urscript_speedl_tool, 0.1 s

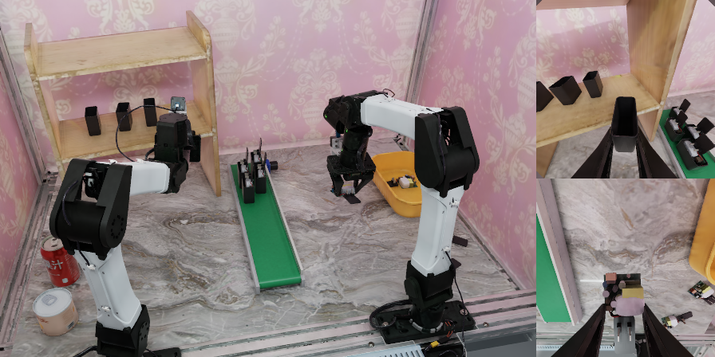R 194 714 958, -3 99 10, 98 1 22, 49. L -211 598 1018, -10 19 98, 99 9 9, 28. Camera 852, 0 58 81, 100 0 0

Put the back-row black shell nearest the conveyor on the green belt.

speedl(in_tool([-0.006, -0.109, -0.005, 0.18, -0.12, -0.66]), a=5) # right
rq_move(140) # right
speedl(in_tool([-0.059, 0.096, -0.055, -0.26, 0.16, 0.62]), a=5) # left
rq_move(196) # left
